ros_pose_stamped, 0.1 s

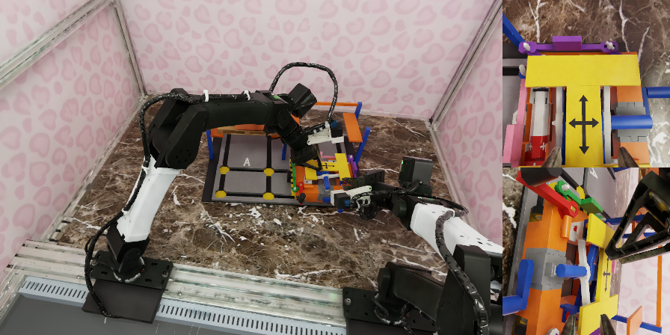R 266 -205 126, 62 61 -49, 52 15 84, 19. L 339 -129 120, 2 -64 -77, -100 -8 3, 43. Camera -278 -32 746, 67 10 -74, 15 -99 0
right_pose: {position: {x: 0.2656, y: -0.2051, z: 0.1263}, orientation: {x: 0.433, y: 0.748, z: 0.485, w: 0.133}}
right_gripper: {position: 0.0186}
left_pose: {position: {x: 0.3394, y: -0.1293, z: 0.1201}, orientation: {x: 0.694, y: -0.636, z: 0.237, w: 0.241}}
left_gripper: {position: 0.0425}

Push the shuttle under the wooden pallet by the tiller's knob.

right_pose: {position: {x: 0.2656, y: -0.2050, z: 0.1263}, orientation: {x: 0.432, y: 0.748, z: 0.486, w: 0.133}}
right_gripper: {position: 0.0195}
left_pose: {position: {x: 0.3446, y: -0.1379, z: 0.1423}, orientation: {x: 0.674, y: -0.639, z: 0.275, w: 0.250}}
left_gripper: {position: 0.0426}
